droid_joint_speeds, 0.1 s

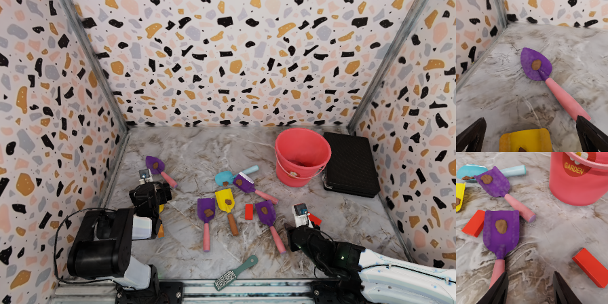R joints 60 48 14 -14 35 31, 196 -165 84, 79 17 -59, 24 -97 3, 47. L joints 3 88 16 44 -12 -4, 355 357 80, 87 25 -43, 26 -96 -1, 93. Camera -138 67 871, 65 -1 -76, -1 -100 0

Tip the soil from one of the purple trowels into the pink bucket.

[0.30, 0.21, 0.10, -0.03, 0.04, 0.22, 0.50, 0.00, 0.00, 0.00, 0.00, 0.00, 0.00, 0.00]
